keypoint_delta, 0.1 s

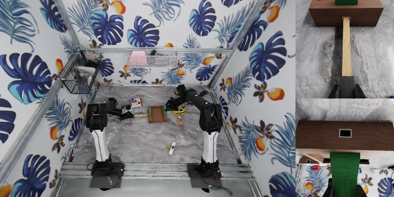R 147 805 552, -71 71 -3, 7 3 -100, 30. L -134 881 529, 83 55 7, 9 0 -100, 20. Camera 907, 0 78 63, 100 0 0

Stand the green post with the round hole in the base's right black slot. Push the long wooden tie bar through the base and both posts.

R500500500501500487499500513 L509501500499500515501500489
